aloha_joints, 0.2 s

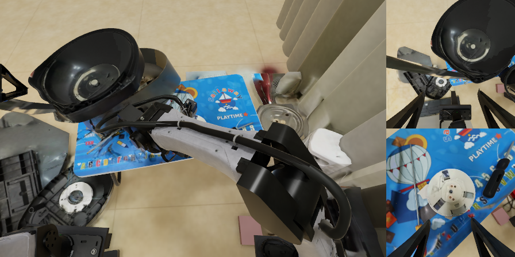R joints 57 130 103 -62 32 85, 314 17 44, 45 -25 -86, -48 -88 0, 69. L joints 13 78 99 -84 7 11, 277 354 304, 48 -1 -88, 1 -100 1, 92. Camera 60 -29 587, 47 2 -88, 4 -100 0
[0.229, 1.354, 1.725, -1.468, 0.124, 0.189, 1.00, 1.001, 2.268, 1.801, -1.075, 0.553, 1.492, 0.75]

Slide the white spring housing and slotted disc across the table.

[0.229, 1.354, 1.725, -1.468, 0.124, 0.189, 1.00, 1.018, 2.279, 1.772, -1.038, 0.562, 1.472, 0.75]
